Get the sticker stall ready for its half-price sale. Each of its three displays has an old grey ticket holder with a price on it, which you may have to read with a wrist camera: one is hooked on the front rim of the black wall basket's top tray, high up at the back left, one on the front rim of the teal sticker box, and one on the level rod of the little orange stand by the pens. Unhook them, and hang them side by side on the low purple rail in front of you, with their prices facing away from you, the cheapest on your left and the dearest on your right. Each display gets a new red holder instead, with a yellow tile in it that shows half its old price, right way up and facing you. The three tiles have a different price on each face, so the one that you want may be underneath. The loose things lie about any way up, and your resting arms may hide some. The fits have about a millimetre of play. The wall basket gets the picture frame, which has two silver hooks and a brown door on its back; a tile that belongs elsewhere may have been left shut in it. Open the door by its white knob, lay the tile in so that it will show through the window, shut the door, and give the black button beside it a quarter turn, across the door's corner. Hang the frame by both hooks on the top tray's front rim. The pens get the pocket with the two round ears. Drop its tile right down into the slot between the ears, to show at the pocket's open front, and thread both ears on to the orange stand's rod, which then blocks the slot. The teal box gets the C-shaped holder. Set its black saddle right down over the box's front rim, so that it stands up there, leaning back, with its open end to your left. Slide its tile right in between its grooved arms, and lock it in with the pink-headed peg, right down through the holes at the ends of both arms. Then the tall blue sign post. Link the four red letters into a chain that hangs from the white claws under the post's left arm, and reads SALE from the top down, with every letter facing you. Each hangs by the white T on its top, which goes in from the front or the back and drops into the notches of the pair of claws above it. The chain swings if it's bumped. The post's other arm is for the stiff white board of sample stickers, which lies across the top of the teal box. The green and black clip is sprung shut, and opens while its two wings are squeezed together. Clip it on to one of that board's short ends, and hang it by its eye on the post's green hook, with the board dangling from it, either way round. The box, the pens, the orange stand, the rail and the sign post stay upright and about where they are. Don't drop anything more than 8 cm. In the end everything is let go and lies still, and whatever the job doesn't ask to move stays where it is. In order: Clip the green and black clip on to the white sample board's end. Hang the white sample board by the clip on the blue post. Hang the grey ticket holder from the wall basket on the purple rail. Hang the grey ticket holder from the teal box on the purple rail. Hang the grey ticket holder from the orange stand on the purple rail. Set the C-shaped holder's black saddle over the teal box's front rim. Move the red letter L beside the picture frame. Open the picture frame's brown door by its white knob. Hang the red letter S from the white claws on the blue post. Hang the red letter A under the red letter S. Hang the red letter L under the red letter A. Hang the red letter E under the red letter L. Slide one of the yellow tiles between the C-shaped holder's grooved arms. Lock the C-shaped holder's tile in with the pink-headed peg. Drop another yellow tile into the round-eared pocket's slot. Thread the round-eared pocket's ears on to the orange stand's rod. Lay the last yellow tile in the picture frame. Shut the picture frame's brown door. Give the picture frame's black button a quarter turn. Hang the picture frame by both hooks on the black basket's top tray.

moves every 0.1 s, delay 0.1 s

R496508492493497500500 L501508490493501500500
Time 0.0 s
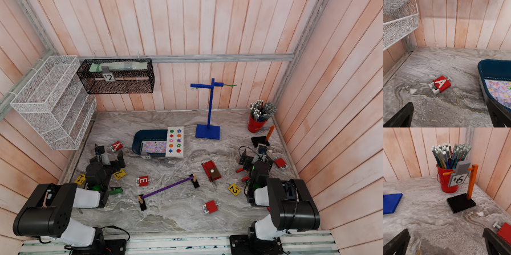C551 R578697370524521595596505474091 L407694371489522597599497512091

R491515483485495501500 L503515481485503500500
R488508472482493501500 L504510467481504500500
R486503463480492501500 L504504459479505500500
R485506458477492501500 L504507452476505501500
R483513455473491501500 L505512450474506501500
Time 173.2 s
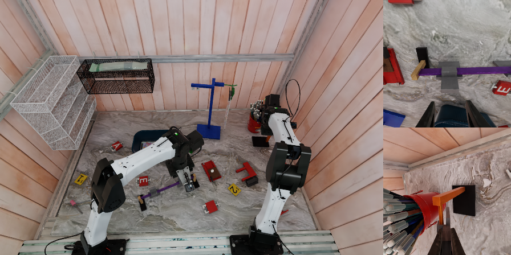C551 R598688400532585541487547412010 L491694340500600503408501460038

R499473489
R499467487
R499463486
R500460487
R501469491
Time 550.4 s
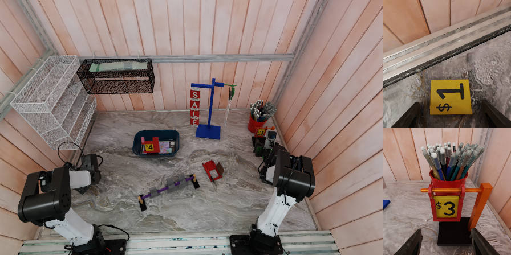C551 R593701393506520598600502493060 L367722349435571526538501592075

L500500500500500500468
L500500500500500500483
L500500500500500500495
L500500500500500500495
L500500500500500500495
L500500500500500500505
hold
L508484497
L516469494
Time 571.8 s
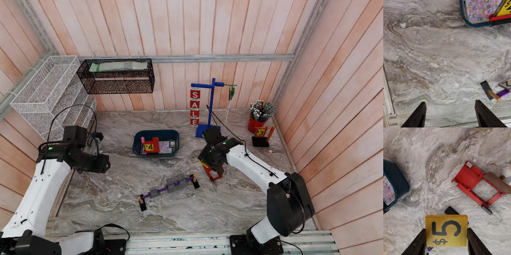C551 R518694356478592531577536448049 L411676343503593536599500490060

R521518492486523483500 L498499501
R521518492487523482500 L498499501
R522518492488523481500
R523517491489523480500
R524516491491523479500
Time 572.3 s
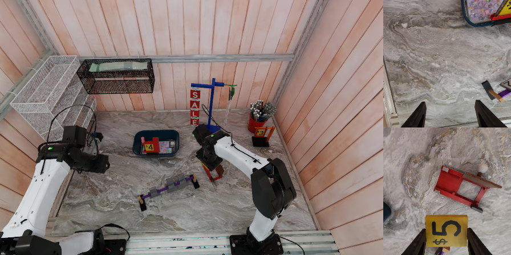C551 R520700357503598520564514424049 L411676343503593536599501490060

R525515491492523478500
R527515489493522476500
R528514489493522474500
R528515488495519475500
R526516489496516478500
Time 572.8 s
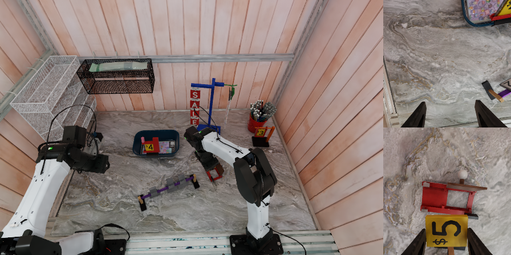C551 R523706358525596511547498412049 L411676343503593536599501490060

R524511488497512483500
R521509490497508487500
R519507491498505490500
R517508491497503492500
R517508490496502493500
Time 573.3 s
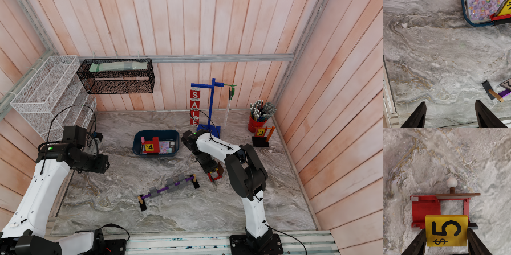C551 R525710358537593508536494407049 L411676343503593536599501490060

R517511490496501493500
R517513489496501493500
R517515489496501493500
R517514490496501493500
R516511490496501493500
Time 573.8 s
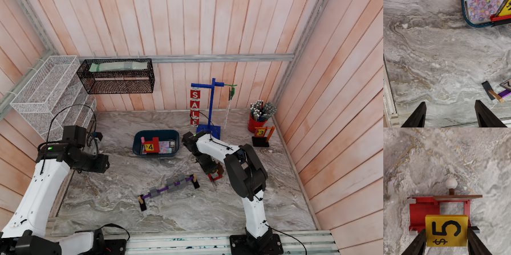C551 R526713357537593508536494407049 L411675343503593536599501490060

R516509491496501493500
R516507490495501493500
R516507490495501493500
R516506489495501493500
R516505489495501493500
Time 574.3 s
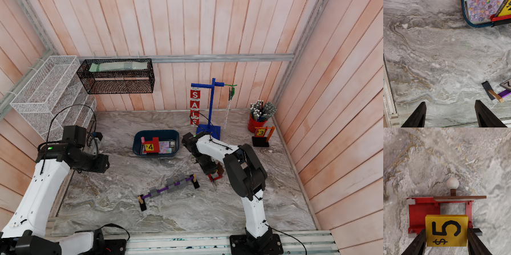C551 R526714357537592508536494407049 L411675343503593536599501490060

R514504490496501494500
R511502492496501495500
R507501495498501497500
R504500497
R502499498
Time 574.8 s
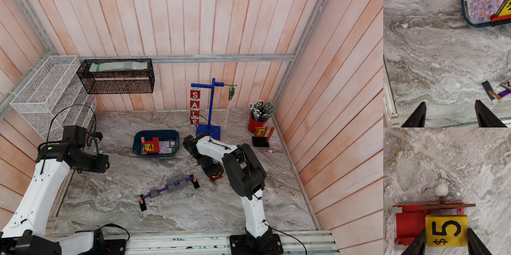C551 R529715355542591505536489407049 L411675343503593536599501490060

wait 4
R499501501
R498503501501500499500
R498505501
R498507501
R498510501
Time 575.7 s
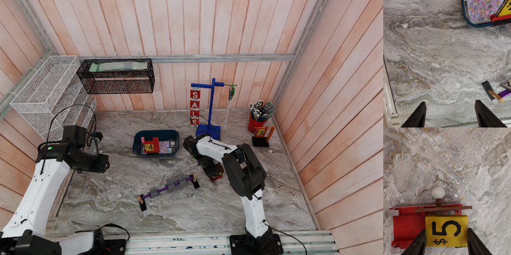C551 R530716355543590505534488407049 L411675343503593536599501490060

R497512502
R496512503
R495512504
R494510505
R493508505
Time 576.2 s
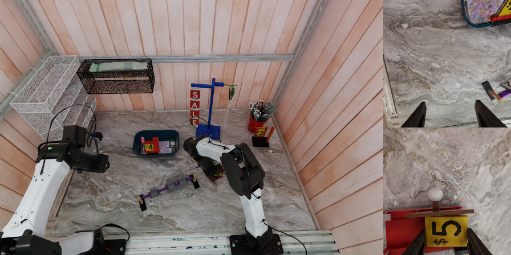C551 R530718354544590504534487407049 L411675343503593536599501490060

R493506505
R492504505
R492503506
R492502506
R491502506502498502500
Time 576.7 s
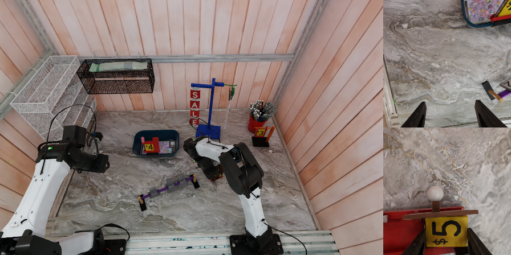C551 R530720354545589503533486407049 L411675343503593536599501490060

R491501506502498502500
R491501506502498502500
R492501505
R494501504
R497501502
hold
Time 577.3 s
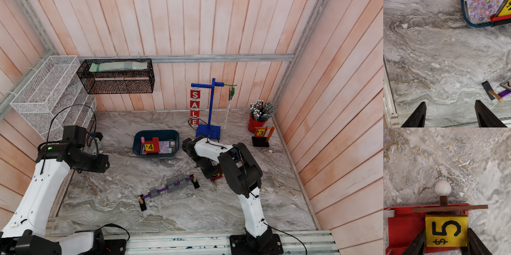C551 R529720355544590505534488407049 L411675343503593536599501490060

hold
hold
R499501501500500502500
R499502502501500503500
R499502502501501503500
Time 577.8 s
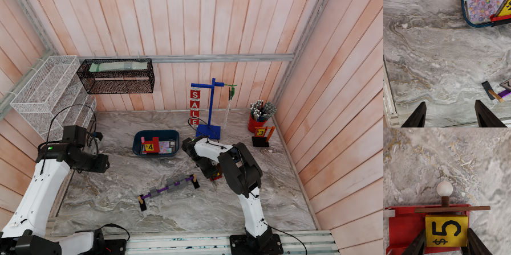C551 R528720356543590506535489407049 L411675343503593536599501490060

R500502500500501504500
R502502498500501504500
R503502497500501504500
R502501496500501504500
R502502496499501505500
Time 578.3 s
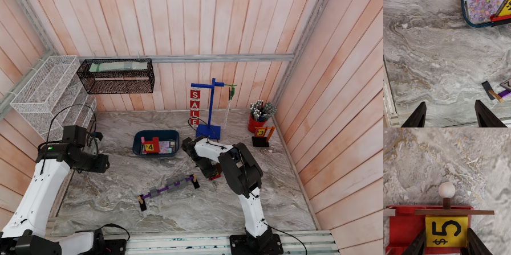C551 R527721357541591508536492407049 L411675343503593536599501490060

R502502496499501505500
R502502496499501506500
R501503497499501505500
R501503497499501504500
R503503496499501503500
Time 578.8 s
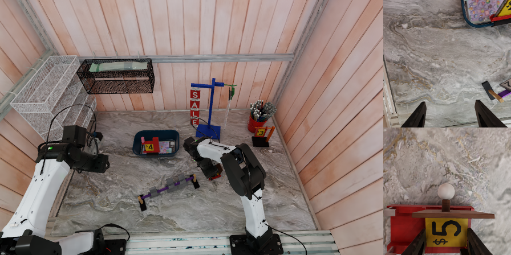C551 R527721357537592509537494407049 L411675343503593536599501490060

R504503495499501503500
R503503495498501502500
R503503495
R504503495
R504503495
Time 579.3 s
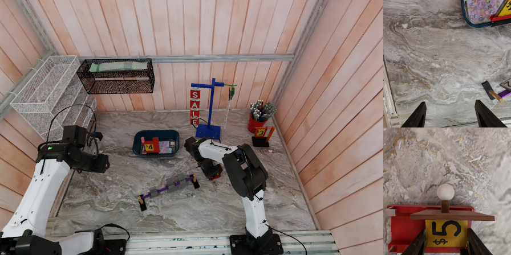C551 R527721357535593510537496407049 L411675343503593536599501490060

R504503495
R503503495
R503503495
R503503495
R503503495498501500514
R503503496498501500507
R503502497
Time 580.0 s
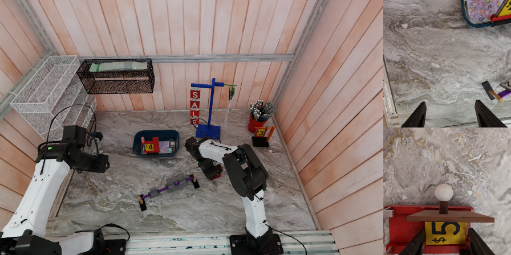C551 R528722355534594508536494407059 L411675343503593536599501490060

R500498501
R500498500
R501498500
R500498500
R501496500
R501494500
R501493501
R500491501
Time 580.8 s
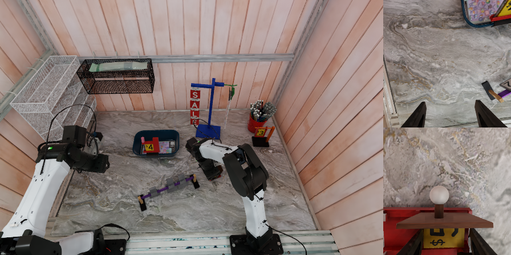C551 R528722355534594507536494407056 L411675343503593536599501490060

R499489502
R499488502
R500486503
R500483503
R499478503
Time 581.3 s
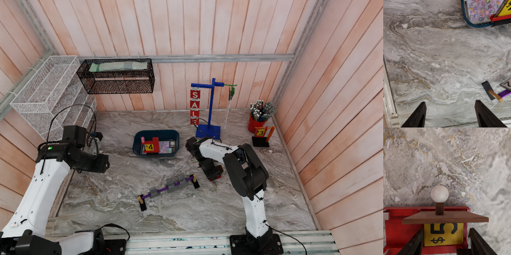C551 R529721355535593506536492407056 L411675343503593536599501490060

R499474503
R499464503503500501500
R499457503503500501500
R499464503503500501500
R500476501
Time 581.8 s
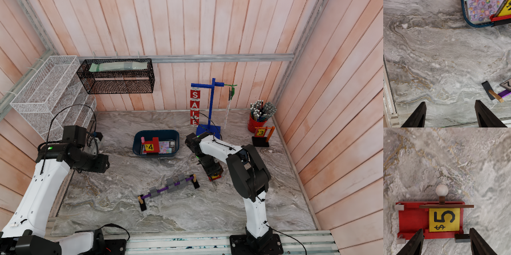C551 R528712356535593506536493407056 L411675343503593536599501490060

R502487499
R501491500
R500492502
R499492503
R499492503503500501500
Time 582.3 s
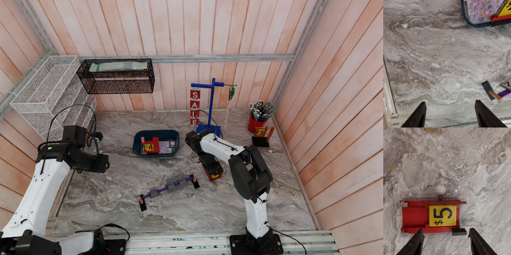C551 R529710355536593505536492407056 L411675343503593536599501490060

R499493503
R499495503
R500497502
hold
hold
